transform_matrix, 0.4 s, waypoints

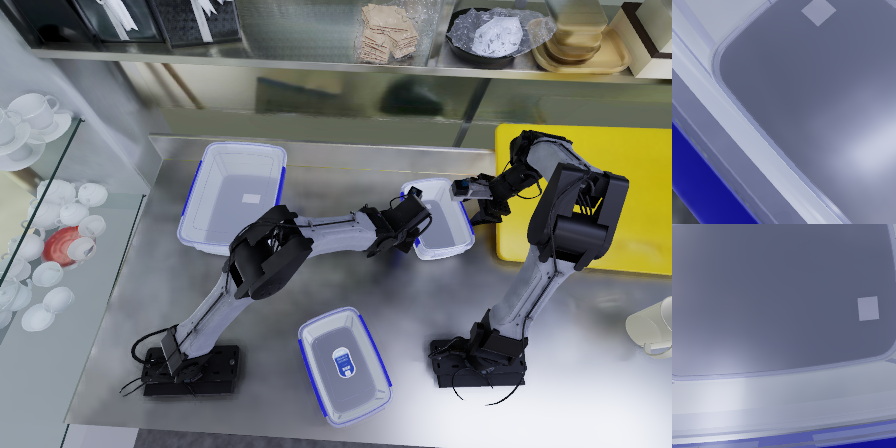R 343 -347 71, 1 41 -91, 100 3 2, 70. L 316 -180 22, 47 -37 -80, -58 -82 4, 0. Camera -120 13 837, 49 -2 -87, -3 -100 1
right matrix: -0.032 0.999 0.007 0.343 0.912 0.026 0.408 -0.347 0.408 0.020 -0.913 0.071; gripper: 0.070
left matrix: 0.669 -0.576 0.469 0.316 -0.442 -0.816 -0.372 -0.180 0.597 0.042 -0.801 0.022; gripper: 0.000

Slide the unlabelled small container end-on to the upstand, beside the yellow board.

right matrix: 0.064 0.998 0.022 0.363 0.898 -0.067 0.434 -0.361 0.435 -0.008 -0.901 0.065
left matrix: 0.563 -0.709 0.424 0.356 -0.480 -0.699 -0.530 -0.224 0.673 0.095 -0.734 0.047
